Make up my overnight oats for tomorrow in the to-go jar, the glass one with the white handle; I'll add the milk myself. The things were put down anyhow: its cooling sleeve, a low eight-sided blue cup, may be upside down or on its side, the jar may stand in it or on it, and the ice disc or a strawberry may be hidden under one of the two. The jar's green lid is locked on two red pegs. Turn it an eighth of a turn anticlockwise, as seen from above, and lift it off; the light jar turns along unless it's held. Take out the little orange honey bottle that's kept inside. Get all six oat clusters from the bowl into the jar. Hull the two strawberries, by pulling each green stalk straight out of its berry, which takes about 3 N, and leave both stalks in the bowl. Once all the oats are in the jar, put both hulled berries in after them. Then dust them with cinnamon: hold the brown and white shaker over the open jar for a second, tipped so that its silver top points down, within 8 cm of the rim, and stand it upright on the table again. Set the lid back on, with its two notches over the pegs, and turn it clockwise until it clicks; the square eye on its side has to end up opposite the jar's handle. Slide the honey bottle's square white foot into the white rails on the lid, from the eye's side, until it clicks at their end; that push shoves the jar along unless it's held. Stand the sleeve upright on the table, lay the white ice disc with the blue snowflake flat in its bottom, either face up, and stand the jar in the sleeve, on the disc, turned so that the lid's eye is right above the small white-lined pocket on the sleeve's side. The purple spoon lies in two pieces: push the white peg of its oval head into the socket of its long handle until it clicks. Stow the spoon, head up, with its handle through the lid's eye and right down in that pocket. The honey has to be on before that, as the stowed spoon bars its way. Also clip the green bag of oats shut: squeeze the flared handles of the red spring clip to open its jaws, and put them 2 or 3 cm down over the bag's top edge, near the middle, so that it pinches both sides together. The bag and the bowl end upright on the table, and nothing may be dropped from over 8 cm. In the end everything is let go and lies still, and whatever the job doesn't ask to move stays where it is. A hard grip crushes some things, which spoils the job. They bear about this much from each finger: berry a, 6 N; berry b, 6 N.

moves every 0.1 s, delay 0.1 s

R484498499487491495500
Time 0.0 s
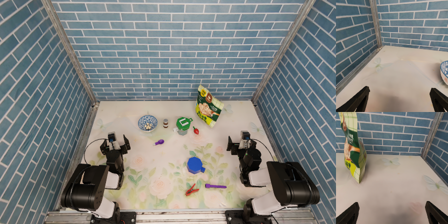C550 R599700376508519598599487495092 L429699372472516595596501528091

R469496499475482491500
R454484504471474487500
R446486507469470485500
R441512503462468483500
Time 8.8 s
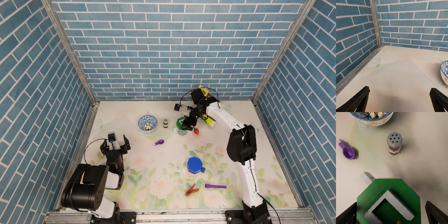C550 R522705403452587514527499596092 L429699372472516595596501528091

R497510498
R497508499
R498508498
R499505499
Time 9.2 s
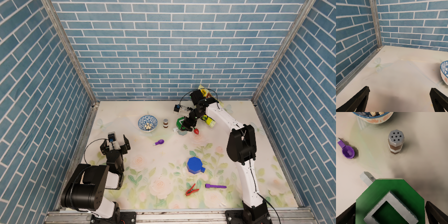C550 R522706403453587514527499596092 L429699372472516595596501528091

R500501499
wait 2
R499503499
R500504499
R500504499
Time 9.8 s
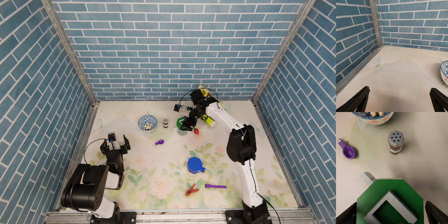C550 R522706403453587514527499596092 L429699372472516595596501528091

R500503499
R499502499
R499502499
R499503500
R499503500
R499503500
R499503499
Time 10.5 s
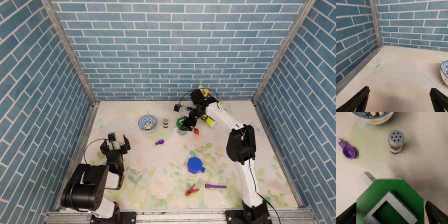C550 R522706403453587514527500596092 L429699372472516595596501528091

R500502499
R500503499
R500503499
R500502499
R499502499
R500503499
R500503499
R500503499
R500503499
R500503499
R500502499
R499502499
R500502499
R499502500499501500494
R499502500499501500494
R499502500499501500488
R499502500499500500488
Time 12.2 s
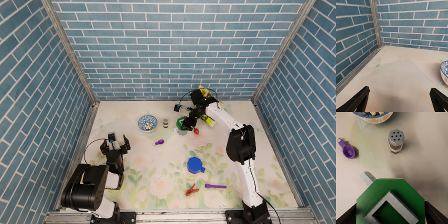C550 R522706403453587513528500596084 L429699372472516595596501528091

R499501500500500500488
R499501500500500500488
R499501500500500500494
R499501500500500500494
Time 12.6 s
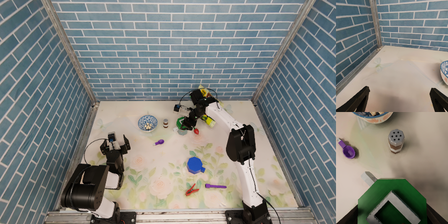C550 R522706403453587513528501596079 L429699372472516595596501528091

R500466498499500499494 L522507499496516502494
R500432496499500499504 L543514498491532504494
R500434496 L540513497492530503488
R486446473502502501500 L546511495493535504488
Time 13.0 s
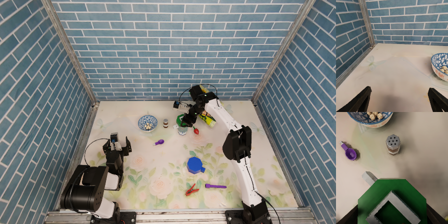C550 R521698406454587515528499596079 L434702372485520597599503515084

R474474445499503500500 L552512491493540504488
R463497426498505500500 L560515485493546504488
R451489430508506505500 L565514481494550503488
R452484439515508510500 L567514476496552501488
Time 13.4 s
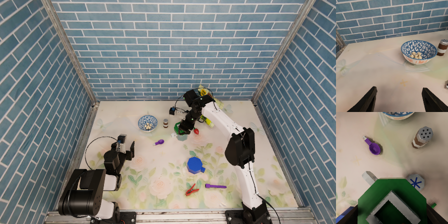C550 R516701385462593503529508595079 L448706370519528594598505479066

R459485445516511513500 L566513474498554499488
R473481473514510512500 L563511472501554496488
R483477498511509511500 L561506469504554493488
R488471518511507511500 L557505466506552490488
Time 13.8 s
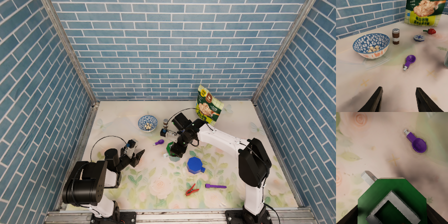C550 R507706361463592507532506595079 L466713362561533572576499435048

R494471521511506510500 L553502465509551488488
R496485516509504508500 L536497476509536490492
R496499512509502508500 L522491485509522494500
R497509510508502507500 L510487492509512496500
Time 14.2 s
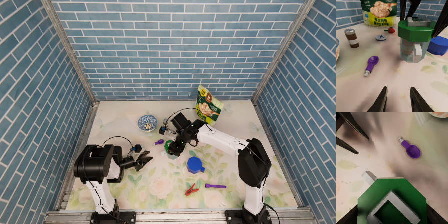C550 R506706363460591512536504593079 L479718354587525542545493411034

R496512511507501507500 L506489496507507498500
R495503513507501506500 L505491498506505498500
R498502510506501504500 L504493499504504499500
R501501507504501502500 L504493499504504499500
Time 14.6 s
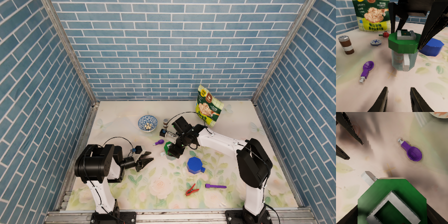C550 R504709364456589515536502593079 L481716353590522539541496409034

R502501506503502502500 L504495499503504499500
R503501505503502501500 L503495499503504499500
R503502505503501501500 L503495499503504499500
R503502505 L503495499503503499500
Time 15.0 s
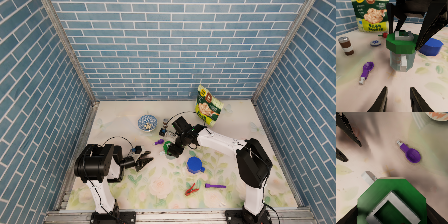C550 R504709364455588516536501593079 L481716353590522538540496408034

R503502505 L503495500502503499500
R503501505 L503495500502503499500
R504502505 L503495500502503499500
R504502504 L503495500502503499500
R503502504 L503495500502503499500
R504502504 L503496500502503499500
R504502505 L502497499
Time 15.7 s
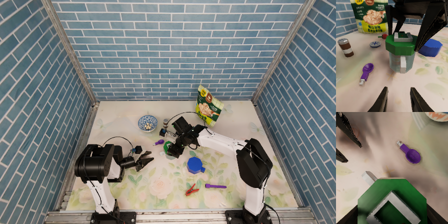C550 R504709365455588516536501593079 L481715353590521537539497408034

R504502504 L501498499
R503502504
R504502504
R504502504
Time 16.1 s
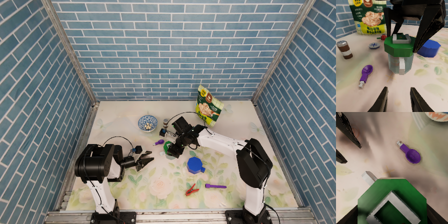C550 R504709365455588516536501593079 L481715353591520536537498407034

R504502504 L507500498
R504502504 L514500496
R504502504 L513501496
R504502504 L506503498
R504502504 L506506504498495500500
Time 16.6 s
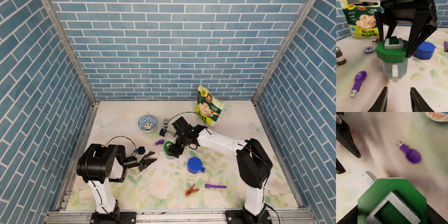C550 R504709365455588516536501593079 L486714351593519533533500406034

R504502504 L510508508497495501500
R504502504 L513508510497496501500
R504502504 L508505511499495500500
R504502504 L505504512499495500500
